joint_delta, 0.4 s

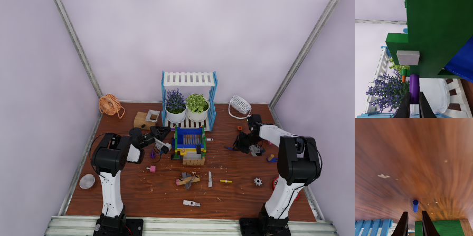R joints -2 109 69 -40 -22 111, 374 -255 29, 17 36 -92, -93 36 -3, 20. L joints -9 120 45 75 50 89, 429 105 125, 52 -86 -1, -2 0 -100, 13. Camera -115 58 882, 64 0 -77, 0 -100 0

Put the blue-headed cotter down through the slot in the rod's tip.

R503521498508501505501 L500500500500500500487
